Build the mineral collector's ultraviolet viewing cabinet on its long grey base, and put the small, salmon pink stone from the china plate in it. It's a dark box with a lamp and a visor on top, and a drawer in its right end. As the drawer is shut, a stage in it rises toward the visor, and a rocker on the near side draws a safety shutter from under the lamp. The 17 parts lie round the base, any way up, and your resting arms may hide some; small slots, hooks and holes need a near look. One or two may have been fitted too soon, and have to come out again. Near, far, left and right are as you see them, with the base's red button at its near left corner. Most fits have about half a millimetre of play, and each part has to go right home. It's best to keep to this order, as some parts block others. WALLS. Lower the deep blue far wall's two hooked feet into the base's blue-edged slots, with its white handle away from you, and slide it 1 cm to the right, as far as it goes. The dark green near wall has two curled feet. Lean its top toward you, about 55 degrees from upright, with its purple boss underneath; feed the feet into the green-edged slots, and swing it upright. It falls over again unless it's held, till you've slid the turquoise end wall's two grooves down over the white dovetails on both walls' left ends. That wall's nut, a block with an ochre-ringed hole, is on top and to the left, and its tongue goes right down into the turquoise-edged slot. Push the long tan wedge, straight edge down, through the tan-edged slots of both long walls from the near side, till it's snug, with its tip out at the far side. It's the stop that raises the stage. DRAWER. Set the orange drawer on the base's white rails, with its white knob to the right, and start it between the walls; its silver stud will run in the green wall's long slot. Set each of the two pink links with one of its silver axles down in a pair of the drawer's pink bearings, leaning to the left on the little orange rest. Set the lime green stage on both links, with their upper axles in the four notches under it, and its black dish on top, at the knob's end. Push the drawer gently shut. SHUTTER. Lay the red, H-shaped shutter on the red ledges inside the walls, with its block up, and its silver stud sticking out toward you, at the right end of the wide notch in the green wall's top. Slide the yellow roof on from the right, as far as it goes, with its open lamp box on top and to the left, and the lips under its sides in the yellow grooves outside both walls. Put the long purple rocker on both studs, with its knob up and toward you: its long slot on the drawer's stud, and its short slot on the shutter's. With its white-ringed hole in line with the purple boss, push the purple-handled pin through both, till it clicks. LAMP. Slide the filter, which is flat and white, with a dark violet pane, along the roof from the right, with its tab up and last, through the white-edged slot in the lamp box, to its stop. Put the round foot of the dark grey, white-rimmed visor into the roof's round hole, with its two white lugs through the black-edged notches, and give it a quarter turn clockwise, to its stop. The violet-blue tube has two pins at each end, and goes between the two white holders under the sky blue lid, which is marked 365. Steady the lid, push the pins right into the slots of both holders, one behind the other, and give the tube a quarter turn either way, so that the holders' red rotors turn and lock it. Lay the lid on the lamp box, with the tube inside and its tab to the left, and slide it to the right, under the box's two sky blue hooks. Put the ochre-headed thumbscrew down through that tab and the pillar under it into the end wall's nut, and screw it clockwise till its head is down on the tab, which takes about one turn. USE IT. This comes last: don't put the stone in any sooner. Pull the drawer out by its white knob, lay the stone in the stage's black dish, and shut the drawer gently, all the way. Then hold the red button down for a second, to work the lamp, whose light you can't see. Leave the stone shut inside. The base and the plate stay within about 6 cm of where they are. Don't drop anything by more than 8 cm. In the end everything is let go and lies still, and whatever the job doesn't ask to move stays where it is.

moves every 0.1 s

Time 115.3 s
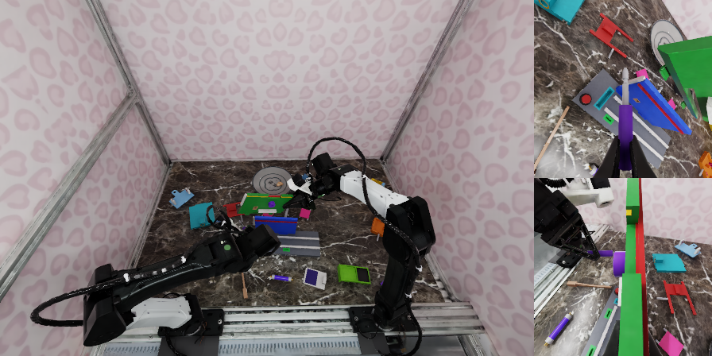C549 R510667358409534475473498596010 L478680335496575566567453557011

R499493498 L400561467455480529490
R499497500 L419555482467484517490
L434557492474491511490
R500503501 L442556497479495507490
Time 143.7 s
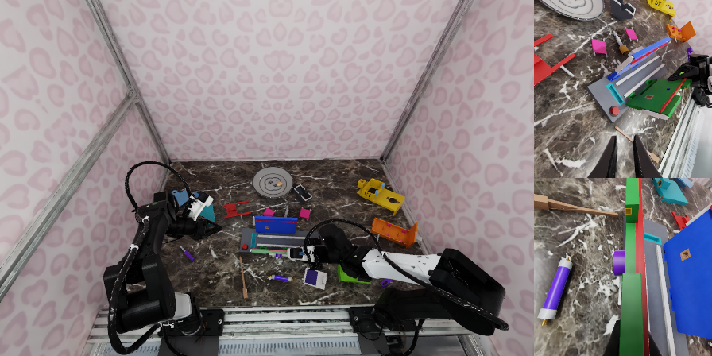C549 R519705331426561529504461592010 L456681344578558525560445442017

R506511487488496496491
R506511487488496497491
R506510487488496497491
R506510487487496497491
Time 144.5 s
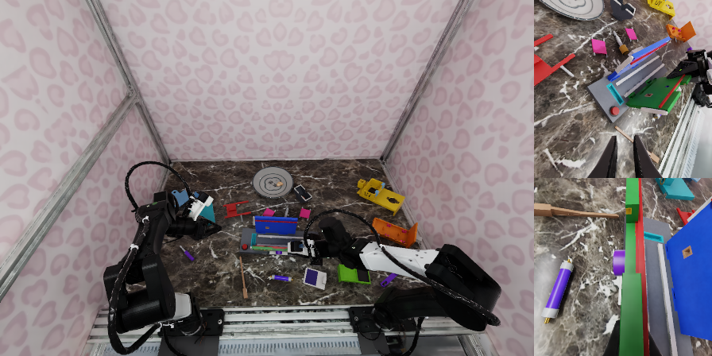C549 R519704333426563522503471596010 L456681344578558525560445442017

R506509489486497497491
R506509489486498497491
R506508490486498497491
R506508492487499498491
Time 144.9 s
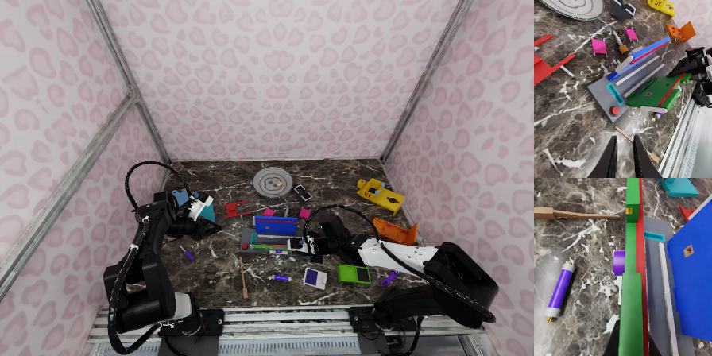C549 R520704334426565518502476597010 L456681344578558525560445442017

R506508493488499498491
R506508494490500498490
R506509494490500498490
R506509493491500498490
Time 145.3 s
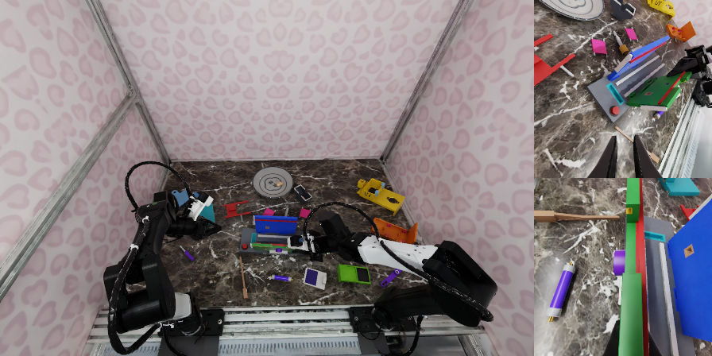C549 R520703334426565516502478598010 L456681344578558525560445442017

R506509493491500498490
R506510493492500498490
R506510493492500498490
R506510493492500498490
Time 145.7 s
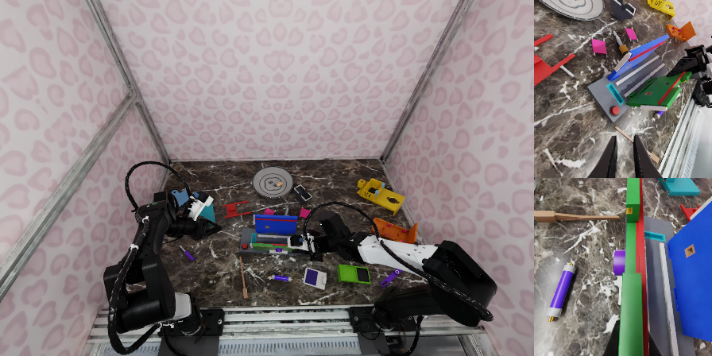C549 R520703334426565516502478598010 L456681344578558525560445442017

R506510493492500498490
R506510493492500498490
R506510493492500498490
R506510493492500498490
R506510493492500498490
R506510493492500498490
R506510493492500498490
R506511489488499498490
R507512486485498497490
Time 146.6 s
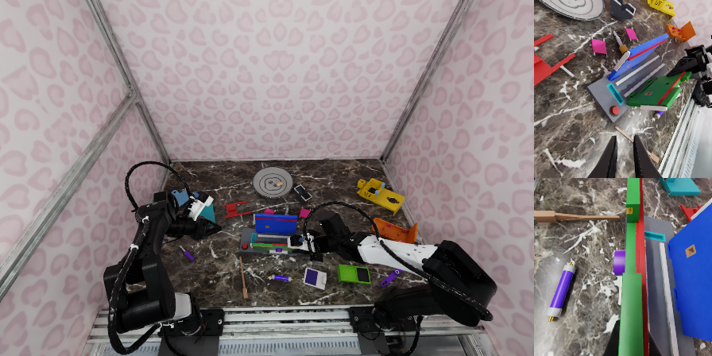C549 R520703334426565516502479598010 L456681344578558525560445442017

R507511486485498497490
R507512488485499498490
R506512490485499498490
R506512492485499498490
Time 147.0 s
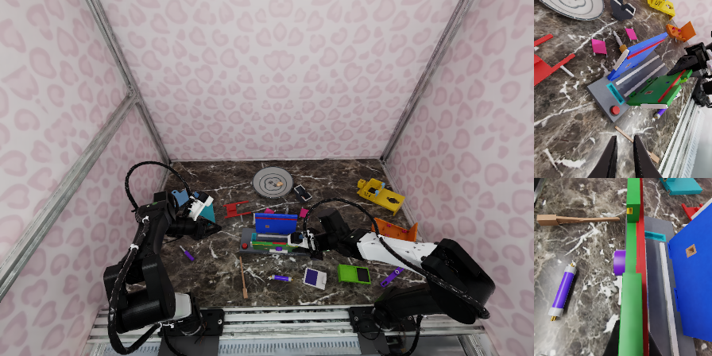C549 R520702335425565513502483599010 L456681344578558525560445442017

R506512494486500498490
R505512496488500498490
R505512495490501498490
R505512495491501498490
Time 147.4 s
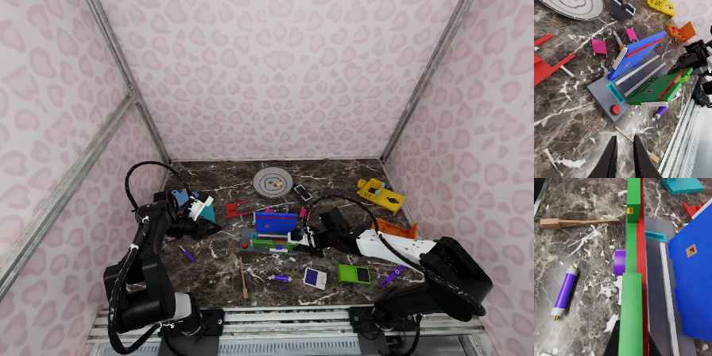C549 R520702335425566510502486599010 L456681344578558525560445442017

R505512494491501498490
R505514494491501498490
R505514494491501498490
R505514494491501498490
R505513494491501498490
R505513494491501498490
R505513494491501498490
R505514494491501498490
R505514494491501498490
R505514494491501498490
R505513494491501498490
R505513494491501498490
R504513494493500498490
R503513493494500498490
R503513493496500498490
R503513494497500498490
R502513492499499498490
R502513491500499498490
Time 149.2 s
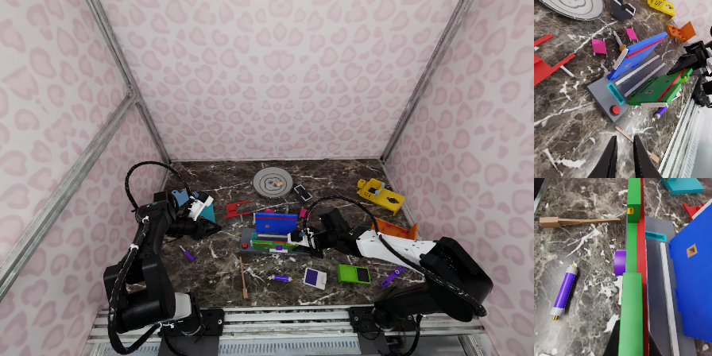C549 R520702335425566511501485599010 L456681344578558525560445442017

R501513490501499498490
R501512489502498498490
R501511489502498499490
R500509488502497499490
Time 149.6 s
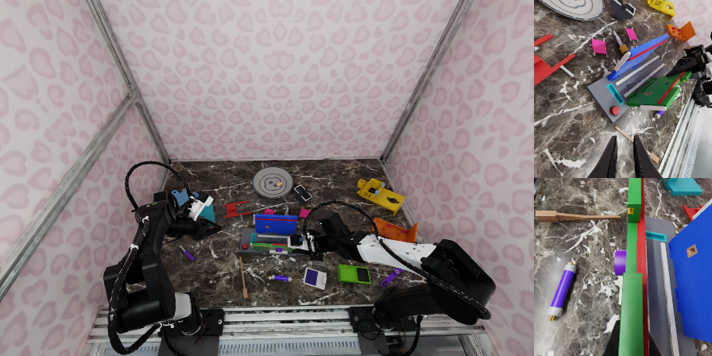C549 R520704334426565515501479598010 L456681344578558525560445442017

R500508486501497499490
R499507484501496500490
R499507485499496500490
R499506484499495499490
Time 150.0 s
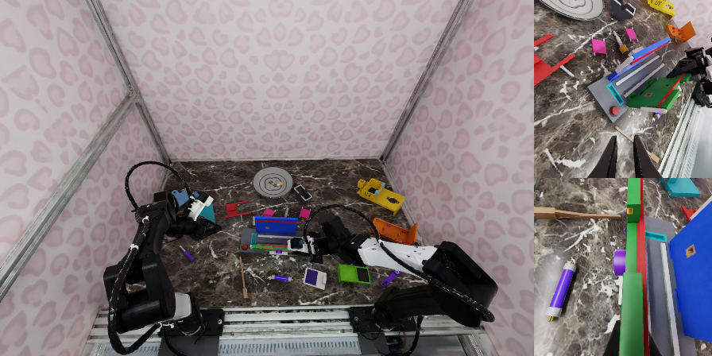C549 R520704333426564517501476597010 L456681344578558525560445442017

R499507482499494499490
R499507482499495499490
R499507482499494499490
R500507482498494499490
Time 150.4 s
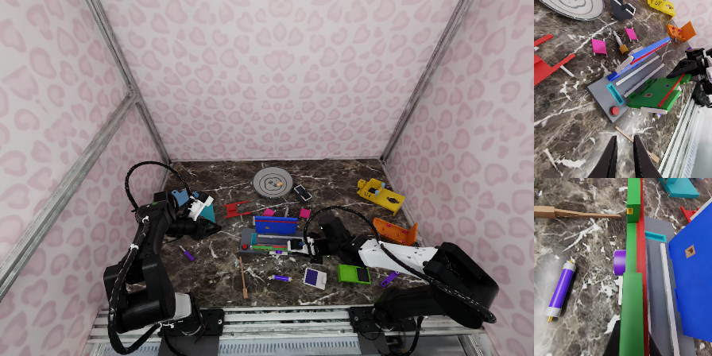C549 R519704333426564518502474597010 L456681344578558525560445442017

R499507483497494499490
R499507483497494499490
R499507483497494499490
R499507483497494499490
R499507483497494499490
R499507483497494499490
R500507483497494499490
R499507483497494499490
R499507483497494499490
R499507483497494499490
R500507482495494499490
R501507482492495499490
R500506483490495499490
R500505484488495499490
R500505485487495500490
R500505485486495500490
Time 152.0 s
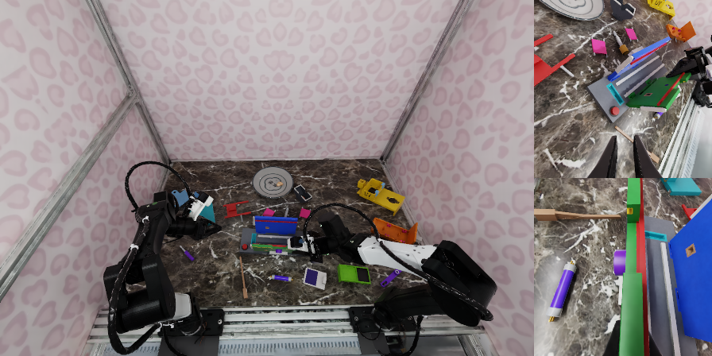C549 R520704334425565516502479598010 L456681344578558525560445442017

R500504486487495500490
R500504487488495500490
R500504487489495499490
R499504488491496499491
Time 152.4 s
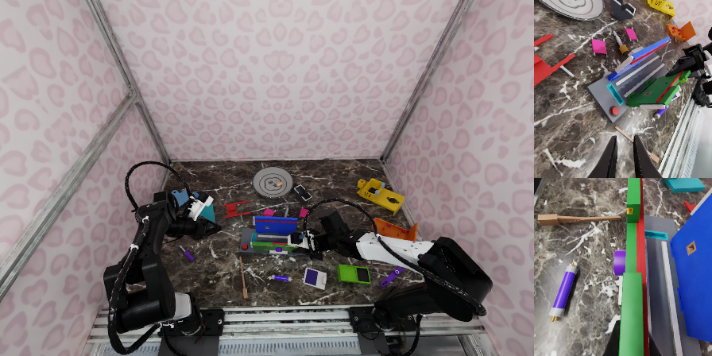C549 R520704335425565512502485599010 L456681344578558525560445442017

R499504487492496499491
R500504487494496500490
R500504487494495500490
R500504486494495500490
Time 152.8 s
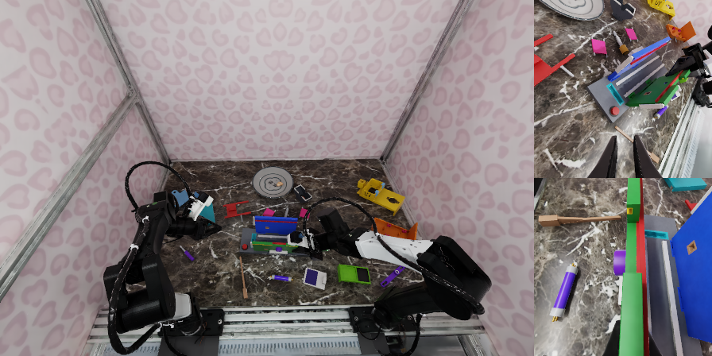C549 R520704335425566511502486599010 L456681344578558525560445442017

R500504486494495500491
R500504486495496500491
R500504486495496500490
R500505486495496500491
R500504486495495500490
R500505486495495500490
R500505486495495500491
R499504486495495500491
R500504486495496500490
R500505485493495500491
R501505484491495500491
R501505485488495500491
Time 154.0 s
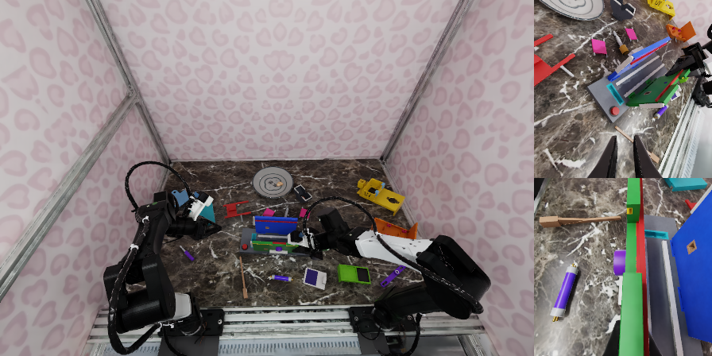C549 R520704335425565510502488599010 L456681344578558525560445442017

R501505485487495499491
R501505486486496499491
R502505487487496499491
R502505490487497499491
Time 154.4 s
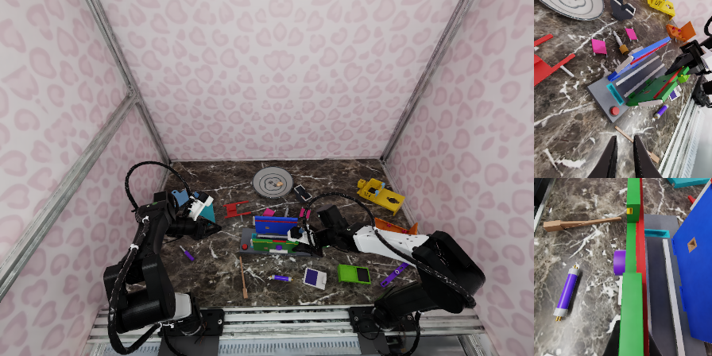C549 R520703336425566505502495600010 L456681344578558525560445442017

R502506492488497498491
R503506492489498498491
R503506494492498498490
R502506496494499498491
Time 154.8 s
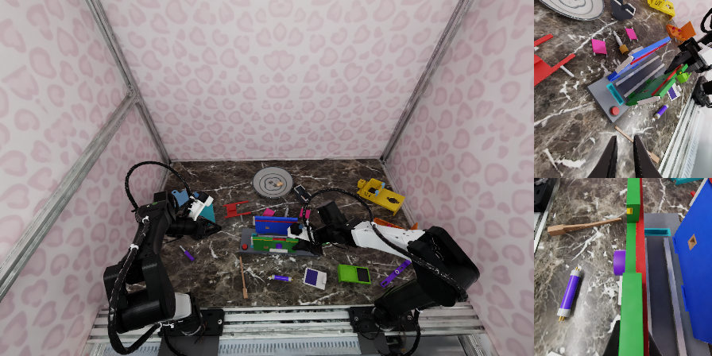C549 R520703337424566500502502600010 L456681344578558525560445442017

R502505498494499498491
R502505498495499498491
R502505497497499498491
R502506496498499498491
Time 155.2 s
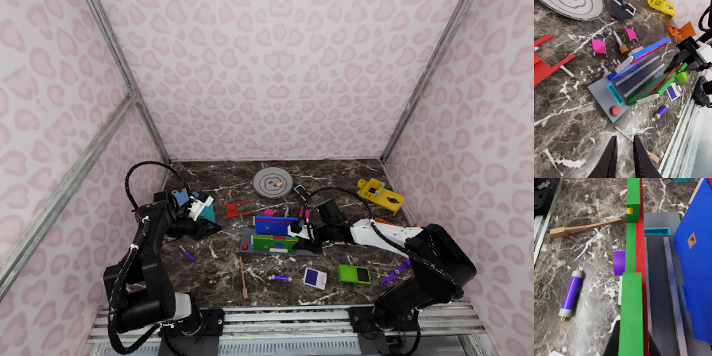C549 R520703337424565498502505600010 L456681344578558525560445442017

R502506496
R502506496
R502506496
R502506496
R502506496
R502505496
R502506496
R502506496
R502506496
R502506496
R502506496
R502506496 L485517511495491512523
R502506496 L469534522490483524523
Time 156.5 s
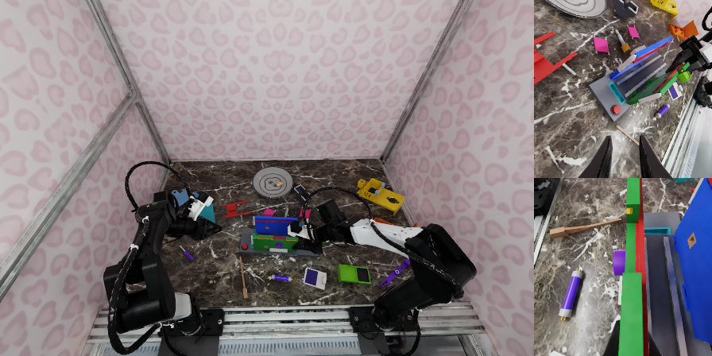C549 R520703337424565498503505600010 L455683345574562526564446445033

R502506496 L453549535488470535513
R502506496 L443556543487460540500
R502506496 L439551548492451540500
R502506496 L436543552497444538500
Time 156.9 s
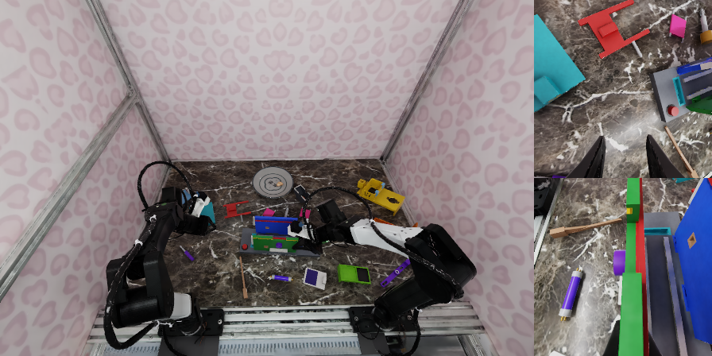C549 R520703337424565498503505600010 L443698354539586533592469475039

R502505496 L443529548505446533500
R502506496 L451518544510450528500
R502506496 L463510532511460521500
R502506496 L473506525511469515500
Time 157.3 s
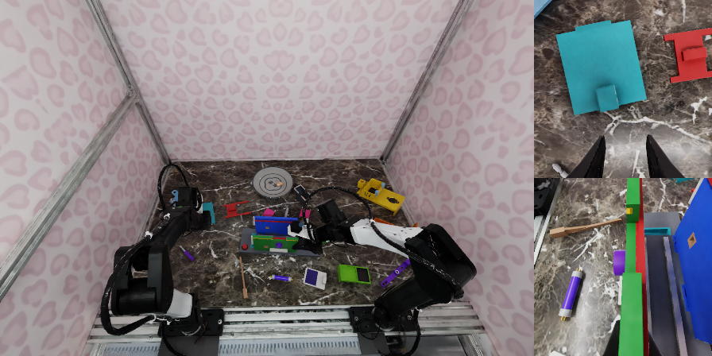C549 R520703337424565498503505600010 L434705363503591542599492509039

R502506496 L481503516509479510500
R502505496 L487503510506486507500
R502506496499499498491 L490501507505491505500
R502506496 L492501506504493504500
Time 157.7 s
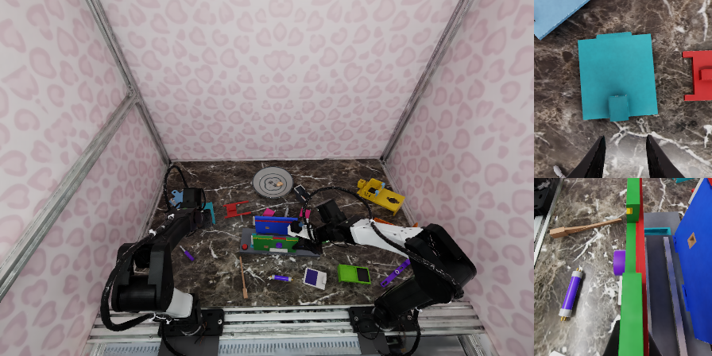C549 R520703337424565498503506600010 L432706366492588546597497522039

R502506496 L493501505503495504500
R502506496 L493501504503495504500
R502506496 L494501504502496503500
R502506496 L494501504502496503500
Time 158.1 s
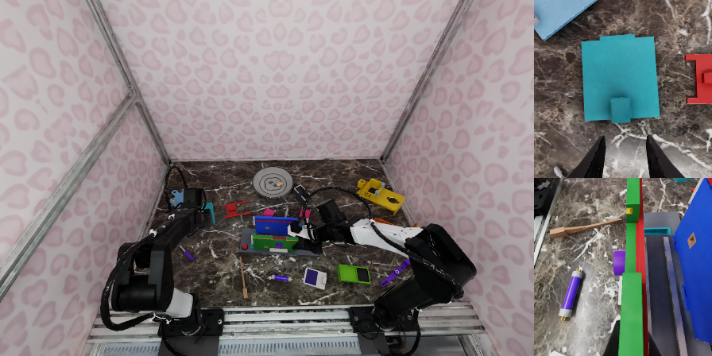C549 R520703337424565498503506600010 L431706366490588547597498524039

R502506496 L495501503502497502500
R502506496499499497491 L496500502501498502500
R502506496499499497491 L498500501
R502506496
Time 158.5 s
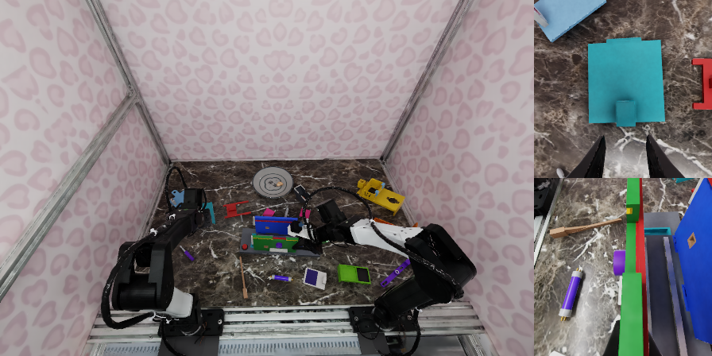C549 R520703337424565498503506600010 L430707367487587547596500526039

R502506496
R502506496
R502506496
R502506496 L499501511504500500500
R502506496 L497502521508500500500
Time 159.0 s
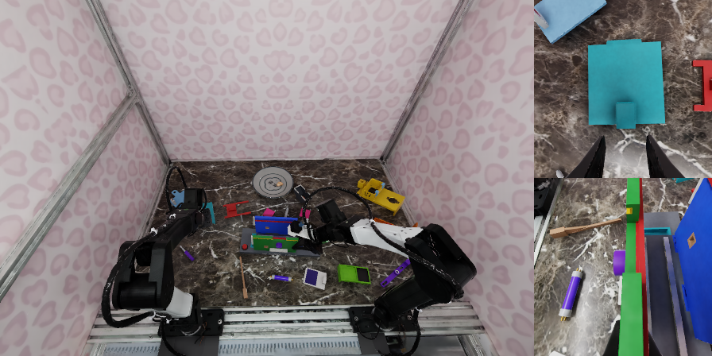C549 R520703337424565498503506600010 L430707367487587548596500526039

R502505496 L497501520508500500500
R502506496 L496507515504500500500
R502506496 L497511509
R502506496 L497515505499500500500
